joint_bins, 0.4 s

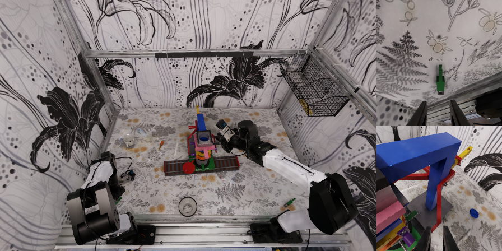R joints 25 83 54 -3 -15 -21, 374 -84 208, 64 58 -50, 74 -65 18, 17. L joints 22 79 42 -59 -11 61, 146 405 55, -18 17 -97, -66 -75 -1, 29. Camera -129 58 897, 64 0 -77, -1 -100 -1

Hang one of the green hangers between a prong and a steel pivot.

128 128 128 128 128 128 45 128 129 128 129 128 128 85
